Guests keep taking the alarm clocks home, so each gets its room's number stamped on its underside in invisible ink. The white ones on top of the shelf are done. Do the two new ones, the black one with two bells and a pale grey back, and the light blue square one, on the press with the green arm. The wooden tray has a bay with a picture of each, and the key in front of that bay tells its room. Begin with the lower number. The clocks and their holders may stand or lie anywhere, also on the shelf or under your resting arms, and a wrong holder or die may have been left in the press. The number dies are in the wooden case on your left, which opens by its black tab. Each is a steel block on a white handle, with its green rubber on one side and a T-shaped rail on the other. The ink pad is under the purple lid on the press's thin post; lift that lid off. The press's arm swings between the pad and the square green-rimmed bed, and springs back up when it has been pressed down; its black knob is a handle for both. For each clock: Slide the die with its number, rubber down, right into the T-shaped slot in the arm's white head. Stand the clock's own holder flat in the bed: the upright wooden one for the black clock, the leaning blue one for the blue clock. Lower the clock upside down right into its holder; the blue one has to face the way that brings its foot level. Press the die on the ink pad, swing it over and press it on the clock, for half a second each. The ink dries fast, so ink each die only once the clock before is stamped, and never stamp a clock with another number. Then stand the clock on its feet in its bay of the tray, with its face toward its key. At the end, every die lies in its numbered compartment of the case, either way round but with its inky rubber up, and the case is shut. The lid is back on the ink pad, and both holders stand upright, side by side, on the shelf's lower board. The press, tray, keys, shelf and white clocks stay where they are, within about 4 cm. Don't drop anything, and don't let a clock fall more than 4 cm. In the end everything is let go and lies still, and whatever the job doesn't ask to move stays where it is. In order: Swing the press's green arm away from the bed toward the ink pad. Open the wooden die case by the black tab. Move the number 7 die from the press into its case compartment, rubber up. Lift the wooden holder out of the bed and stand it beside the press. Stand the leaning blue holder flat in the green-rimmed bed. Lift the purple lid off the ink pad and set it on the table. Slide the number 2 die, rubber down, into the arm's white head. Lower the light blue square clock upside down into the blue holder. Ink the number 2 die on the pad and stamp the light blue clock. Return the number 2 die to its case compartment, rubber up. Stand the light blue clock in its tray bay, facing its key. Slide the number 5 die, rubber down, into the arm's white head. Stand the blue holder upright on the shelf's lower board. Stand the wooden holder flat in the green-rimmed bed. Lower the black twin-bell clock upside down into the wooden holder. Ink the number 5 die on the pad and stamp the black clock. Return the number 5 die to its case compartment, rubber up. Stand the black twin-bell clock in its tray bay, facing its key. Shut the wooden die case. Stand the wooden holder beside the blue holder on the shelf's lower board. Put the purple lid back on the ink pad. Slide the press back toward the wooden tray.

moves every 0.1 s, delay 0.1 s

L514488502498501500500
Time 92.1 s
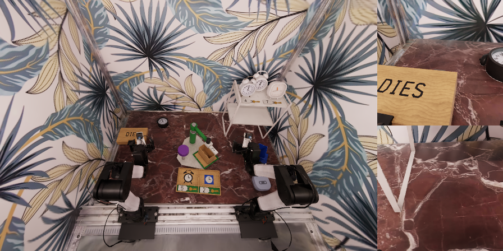C552 R597700375502542591600501497091 L434696368474522594597508524091

L529475504496503499500
L546456507494504499500
L554443509492503498500
L556448506487502498500
L554461500482501499500
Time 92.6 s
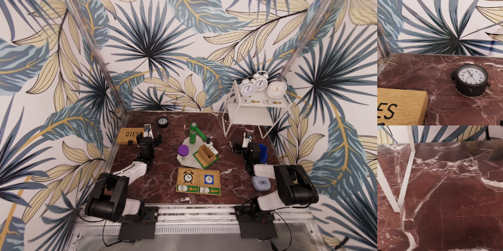C552 R597700375502542591600501497091 L454675373485523596599506514091

L552472494478500501492
L552474491478500502492
L554475489478501502488
L556480486478501503493
L558487479477502503488
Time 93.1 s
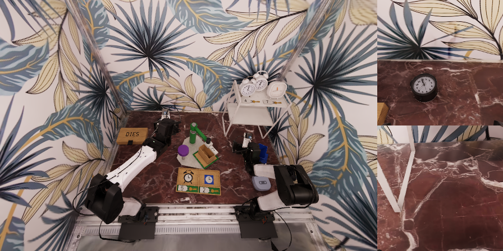C552 R597700375502542591600501497091 L482655374495539592600504503077

L559490474477502504491
L559498466476503504488
L558504461477503504493
L555516453477503505494
L552523448477504505500
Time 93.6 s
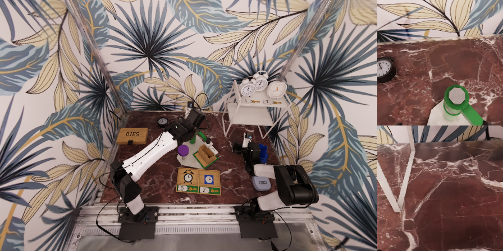C552 R597700375502542591600501497091 L514647364507559580600502490062

L549530445478504505500
L547532443478504504500
L535536460482502503500
L523538477486501503500
L506529491491499503500
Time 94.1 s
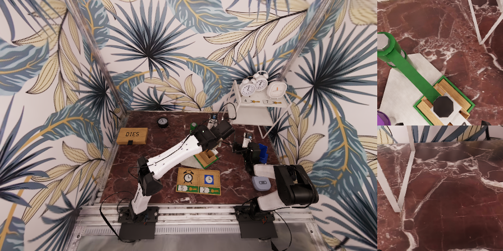C552 R597700375502542591600501497091 L536657346513575565598501480061

L498517498495498502500
L496509499497498502500
L495507500498498502500
L495506500498498502500
L495506500498498502500
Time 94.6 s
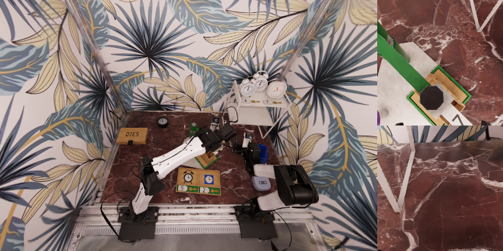C552 R597700375502542591600501497091 L536660346513577562598500480061

L495505500498498502500
L496505500
L498504500
L500502500
hold
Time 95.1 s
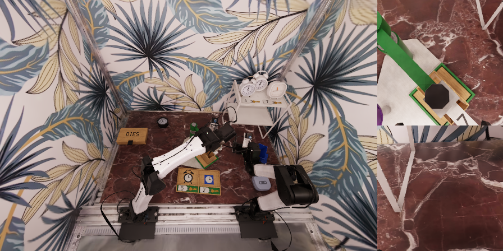C552 R597700375502542591600501497091 L535661346510579561598502482061

hold
L501497500
L501496501
L501496501
L501496501
L500498500
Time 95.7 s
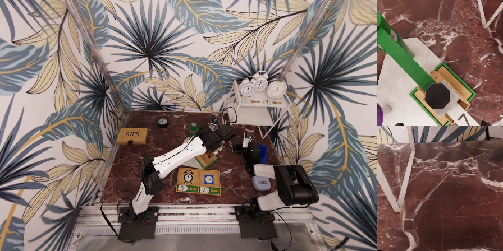C552 R597700375502542591600501497091 L535661346510579561598502482061

hold
hold
L500508507
L499515512
L499517513501501500500
L500515512
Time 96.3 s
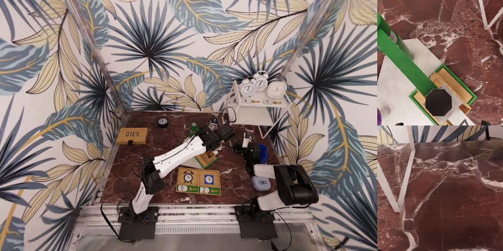C552 R597700375502542591600501497091 L534666348508579560599502484061

L503509510502503499500
L504506509502503498500
L503505508502503498500
L502503505
L502502504
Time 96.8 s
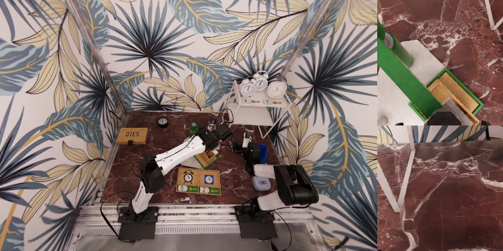C552 R597700375502542591600501497091 L535671352509579561598502483061

L502501504
L502503505
L501505506
L501503504
L501502502
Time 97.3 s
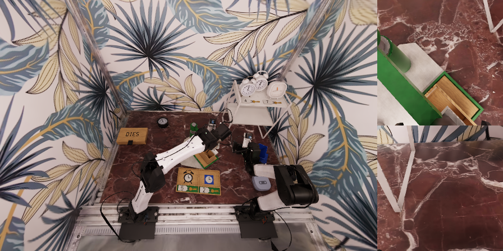C552 R597700375502542591600501497091 L535671354510578562598501483061

L500502500
L500503500
L500503499
L500502499500501501476
L499501500500501501476
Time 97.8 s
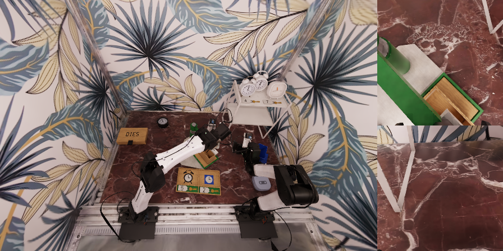C552 R597700375502542591600501497091 L535672354510578561598501482051

L500499500500501500486
hold
hold
hold
L499499500500499500475
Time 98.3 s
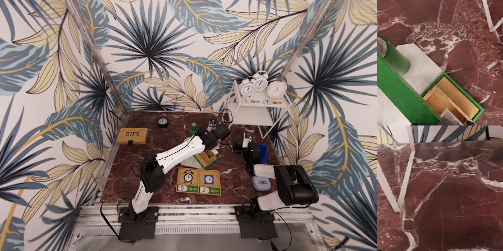C552 R597700375502542591600501497091 L535672354511578561598502481037

L499499500500499500475
L502498500500500498483
L502498500500500498483
L502498500500500498483
L502498500
L502498500
L502498500
L502498500
L502498500
L502498500
L501498501
L501498501
L501499501
L501499501
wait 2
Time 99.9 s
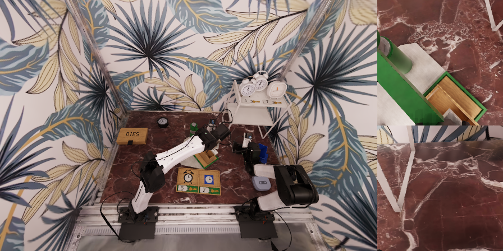C552 R597700375502542591600501497091 L535672354510578561598503481030

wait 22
L495498496501506500490
L489497492501512500490
L483498489501519501490
L479498488500522502490
L478498489500524502490
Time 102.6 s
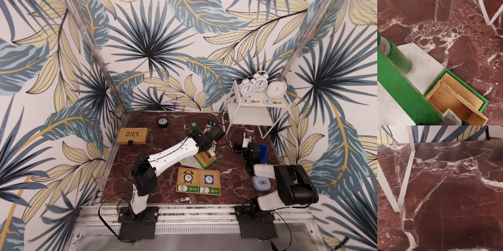C552 R597700375502542591600501497091 L530672351520578560594501467029

L477498491500524502490
L476498493501525502490
L475499494501525502487
L476498496501523502487
L478498498501522502487
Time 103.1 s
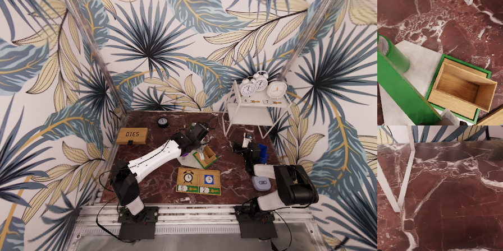C552 R597700375502542591600501497091 L518672347539578549578500438026

L485498499501515502490
L492498500502509502490
L497498501502504501490
L498498502
L499498502
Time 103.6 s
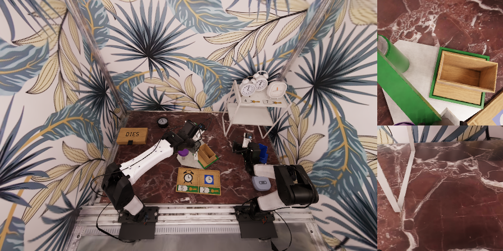C552 R597700375502542591600501497091 L515672347543579545573500431026

L499498502
L499498502
L500498502
L500498502
L500498502
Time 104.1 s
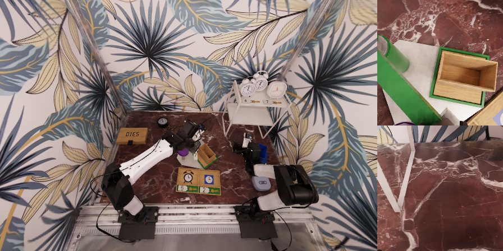C552 R597700375502542591600501497091 L515672347543579545572500431026

R488489491 L500498502501500501514
R476478482500499500500 L500498502501500501506
R462462469500498500494 L499498501501500501523
R457456461499499500494 L496504495499501504515
R457461455496501500484 L488491485497501506511
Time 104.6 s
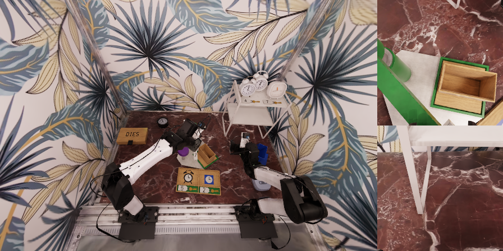C552 R584687368495537593600502505086 L517670350546575548572500431050

R458468454493503499487 L481475478497500506500
R459472454492505498483 L458467479499495504500
R460474453493507497489 L437468483501491503500
R461480452494509497488 L419496491502486503500
R462483453495510496493 L412525500501483504500
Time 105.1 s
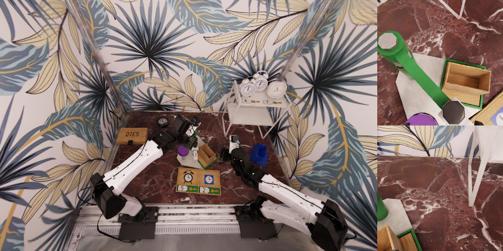C552 R558673349485541590599504514061 L502653346546568557577502436050

R461489454497511496500 L416551504500483505488
R459493456499511496500 L424552509501485503488
R459500457501511497500 L429546512505487500481
R458503458502511498500 L432539513507488498487
R459509462504510499500 L434539513509488498482
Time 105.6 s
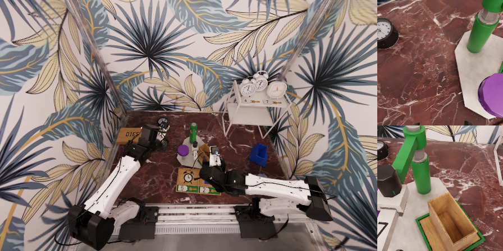C552 R531672329487547587599500515057 L466670349526567570592506461027

R458512465505509500500 L437539514509489497488
R475510488505509501500 L437541514509490497487
R488505508505508501500 L437540515509490497493
R501496515506506501500 L438540515510491497495
R503491513506504501500 L439543516510491497500
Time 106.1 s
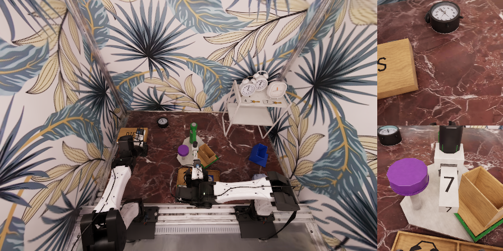C552 R518679322492548588600502509057 L433688354508557582599505486006

R502491507506502499500 L439543516510491497500
R503492505505502498500 L438541516511491497500
R504493504505502497500 L447532515511492498500
R504493504505502497500 L455526513511493499500
R504494503504501497500 L478513509508498500500
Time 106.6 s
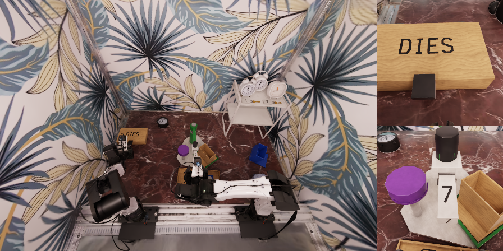C552 R518678323492545589600503508057 L410703358496550587600503503005

R503496502503501497500 L493506505505500499500
R502497501 L503504501502502499500
L506508498499502497500
L506513496497501496500
L506515495496501496500
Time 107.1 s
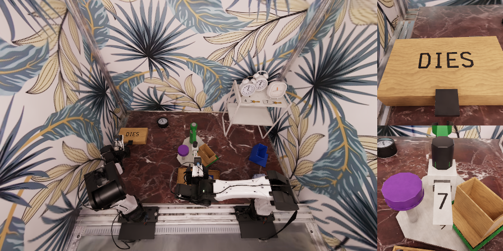C552 R518677324494543590600500507057 L407702361495543590600505503005

L505515495496501496500
L505514495496500496500
L503510496497500497500
L502505497
L501503499
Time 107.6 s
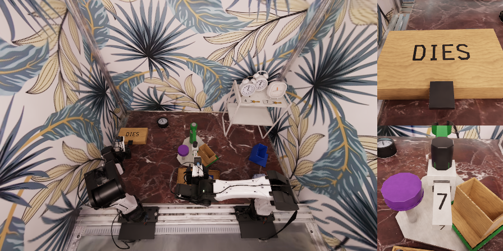C552 R518677324494543590600500507057 L408705360497545589600503502005

L501503499
L501503499
L501502499
hold
hold
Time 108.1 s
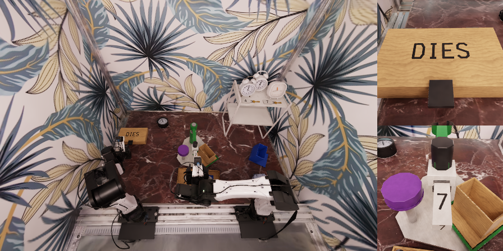C552 R518677324494543590600500507057 L408705359497546589600502503005

hold
hold
hold
R499502511 L500513505
R500504522 L500528510
R500504520 L499525509
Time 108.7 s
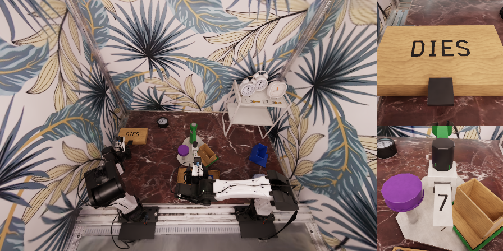C552 R518677326494542590600500506057 L408710360498548588600500502005

R501507519498499500500 L499521515503499502500
R498507516498497501500 L495513522506499505500
R498508516498497501500 L493505531507498505500
R500508516498498501500 L491496535506498505500
R499504509499498502500 L490476531506497505500
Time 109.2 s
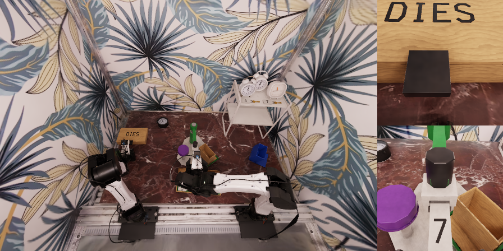C552 R519679334496543590600499505057 L410721365500550587600499501005

R498503503499497502500 L491467523505498504500
R499503499499497501500 L492461515503497503500
R500503499 L493452513503498503500
R501502499498499501482 L493444519505498504500
R501502499498499502482 L493440524507499504500
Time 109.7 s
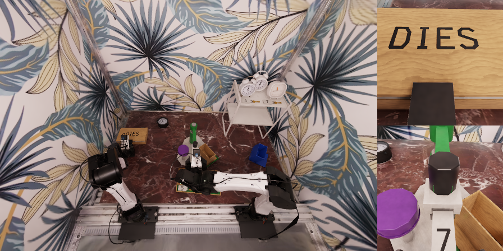C552 R518680335495543590600499507049 L410713368499551586600498502005

R502502499499499502473 L493443528507499504500
R502501499499500501482 L492446529506498504500
R501498500500500501476 L493449532505498504500
R499497501500500501485 L494451534505498504500
R500497501500500501489 L494455537505498503500
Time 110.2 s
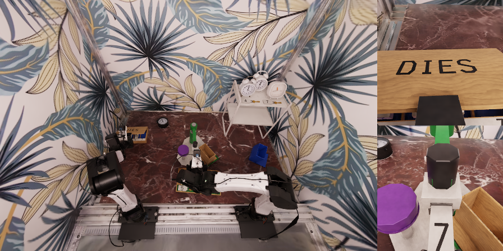C552 R518681335494544589600499507020 L408700378499550587600500502005

R500497501500500501489 L494461538505498503500
R500497500501500501489 L495470539504498502500
R500497501 L495478540502498502500
R500497501 L495482539502498502500
R500497501 L495482538503498502500
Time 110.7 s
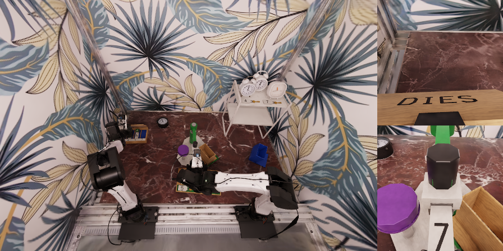C552 R518681335493545589600500508020 L408692392498548588600500502005

R500498500 L495482530503498502500
R500498501 L496485526503498502500
R500498501 L496487523503498502500
R500498501 L496488523503498502500
R500498501 L496489520503498502500
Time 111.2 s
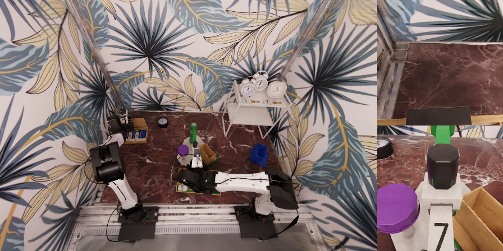C552 R518681335493545589600500508020 L407690400498548588600500502005

R500498500 L496489518503499502500
R500498501 L496490517502499502500
R500498500 L497491517502499502500
R500498500 L497491517503499502500
R500498501 L497491515503498502500
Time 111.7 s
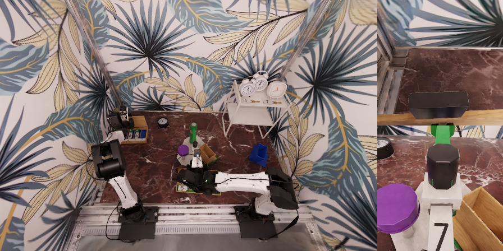C552 R518681335493545589600500508020 L407689404499548588600500502005

R500498501 L497491513503498502500
R500498500 L497491511503498503500
R500498500 L497491509503499502500
R500498501 L497491508502499502500
R500498501 L497491508503499502500
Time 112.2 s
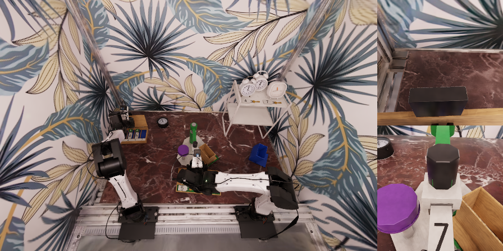C552 R518681335493545589600500508020 L407689405498548588600500502005

L497491508503499502500
L497491507503499502500
L498491506503499502500
L498492504503499502500
L499494503
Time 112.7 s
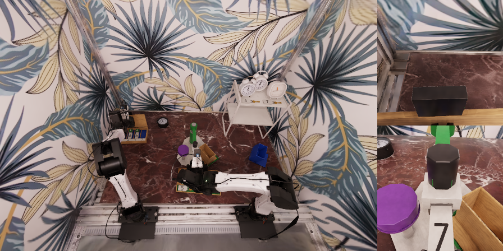C552 R518681335493545589600500508020 L406688407497547588600501503005

L499495502
L499496501
L500497501
hold
hold
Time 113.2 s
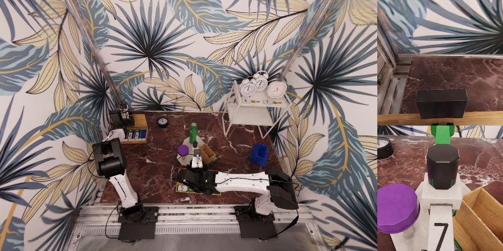C552 R518681335493545589600500508020 L406687407496545589600502504005

hold
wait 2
R500500496
R499501491
R500501487
R501501483
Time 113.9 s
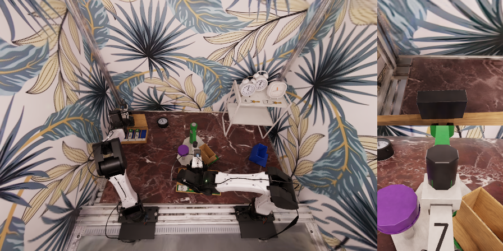C552 R518681335493544589600502507020 L406687408496545589600502504005

R502501479 L507494484499500499500
R502501478 L513486470499500498500
R502501479499500497490 L538483460499501493500
R502501479499500497490 L560477459499502489500
R503501485499500496490 L575477460499502483500
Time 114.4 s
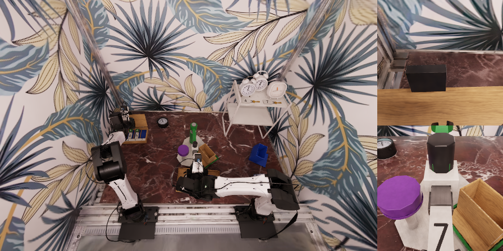C552 R518680328492543590600504507020 L415683399499545589600499502005

R503503489498500495490 L577484459497502479500
R502501483495499498490 L569490453494500474505
R498493473493497503490 L564492449492499472505
R489486468492494514490 L561490446491499469512
R486482469490493524490 L562488444491499467509
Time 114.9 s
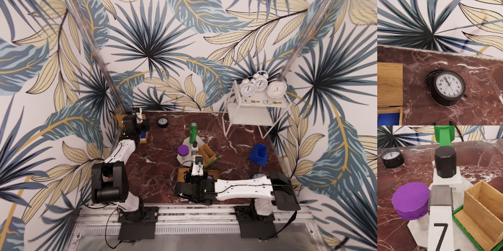C552 R515673322487539591598516508020 L447672385518541589596472494013

R486480477489494531490 L559488443490500465518
R483483482488492534490 L557489441490500463514
R483490488487490535490 L554488440489501462522
R483493492487488535490 L553487439488501461515
R485490501488486536490 L550485439488501459519
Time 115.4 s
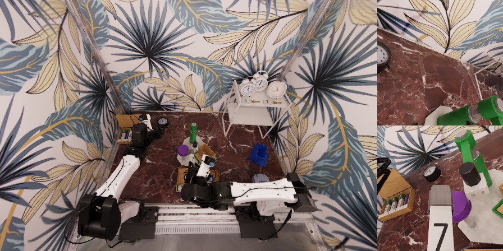C552 R512660319467530589579561509020 L473660363540531586574434489045

R487486508489485538490 L548485440488501459511
R492483519490484539490 L545485441487501458509
R492479524491482540490 L543481444488500457500
R494477529493480540490 L540478447489499457500
R494475531494478541490 L537476450490497458500
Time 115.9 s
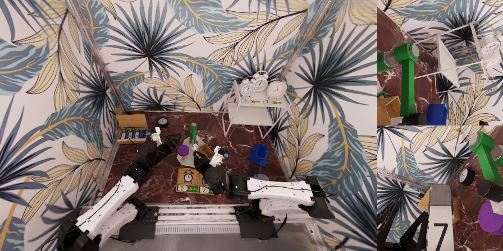C552 R519651332454514588537593505020 L498648337562513577531405491058

R491479524496477536490 L528483479491494468500
R487481517497476531490 L521490506493492477500
R479489500498476520490 L505497520495490487500
R475496490498477511490 L500500515497493493500
R473503483498480504490 L494494505499495495500
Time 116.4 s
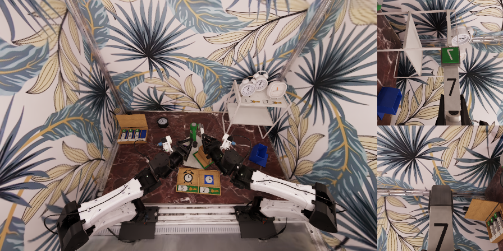C552 R524643346448496586500600505020 L510647332562504578507400500058

R476508484498482500490 L492488502502497495500
R478510485499484499490 L493492501501497496500
R479510486499485498490 L494494501501498497500
R481509487499486498490 L496496500
R483506489499488498490 L497499500
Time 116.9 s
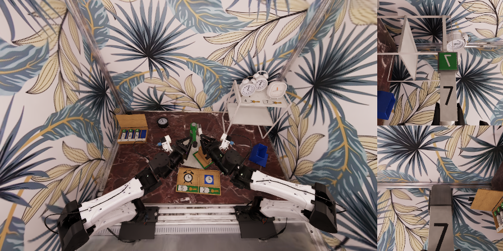C552 R521644344443495582497600504020 L508643333561499580501400498058

R486506491499490498490 L499502500
R489506493499492498490 L500503500
R492506495499494498490 L500504500
R494505497499497498490 L500504500
R497505499 L500504500
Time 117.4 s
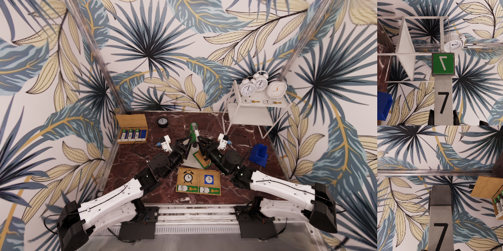C552 R518644342436496577497600504020 L508642332560499580501400498058

R499504500 L500503500
L500503500
L500503500
L500503500
L500503500
L500503500
L500503500
L500503500
L500503500
L500503500
L500503500
L500503500
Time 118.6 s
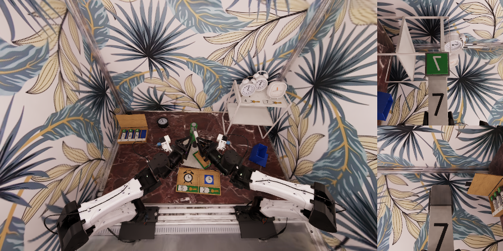C552 R517646342436497576499600503020 L508643332560499580501400498058

hold
hold
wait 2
L504500509499499501500
L507500516
L509499520499498501500
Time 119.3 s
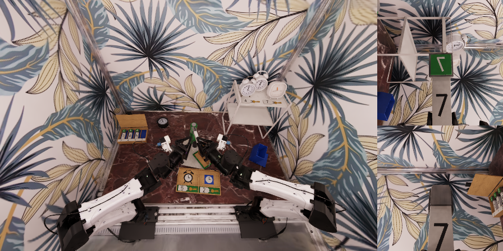C552 R517646342436497577499600503020 L508645334559502581504400500058

L511491518
L511483513502501497500
L510480511503501496500
L510480509503501496500
L510482508503502496500
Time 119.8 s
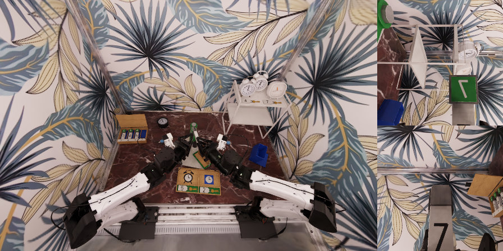C552 R517646342436497577499600503020 L511648340557507582507400503058

L510482508503502496500
L510483508503502495500
L510482507504502495500
L509482504504502495500
L507482503504501495500
